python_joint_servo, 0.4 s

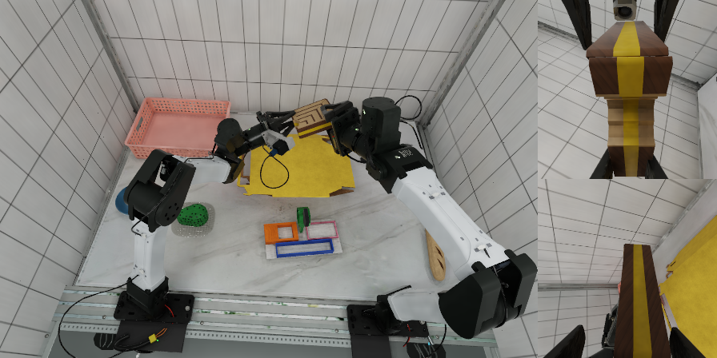R joints 22 77 73 -17 -6 75, 397 -122 329, 82 44 -37, -21 -37 -91, 66. L joints -27 118 71 65 36 59, 450 -39 280, 41 -88 25, -21 -36 -91, 28. Camera -145 0 856, 56 3 -83, 5 -100 1
right.servo_j([0.381, 1.340, 1.267, -0.293, -0.098, 1.303])
right.gripper.move(0.066)
left.servo_j([-0.475, 2.055, 1.247, 1.140, 0.632, 1.029])
left.gripper.move(0.028)

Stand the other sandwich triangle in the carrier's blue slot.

right.servo_j([0.382, 1.345, 1.267, -0.288, -0.095, 1.305])
right.gripper.move(0.065)
left.servo_j([-0.475, 2.045, 1.245, 1.142, 0.631, 1.024])
left.gripper.move(0.000)
